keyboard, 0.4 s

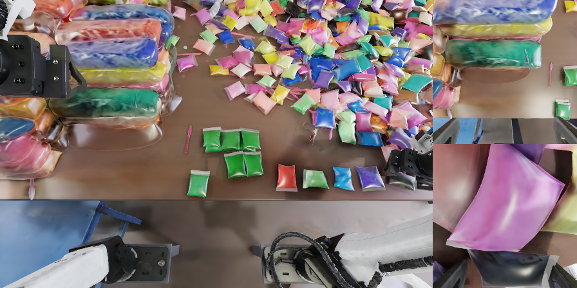R 506 535 148, 6 100 -6, 89 -8 -45, 80. L -263 243 221, -2 88 47, 100 2 0, 94. Camera 552, 0 90 43, 100 0 0

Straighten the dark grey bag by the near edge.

-
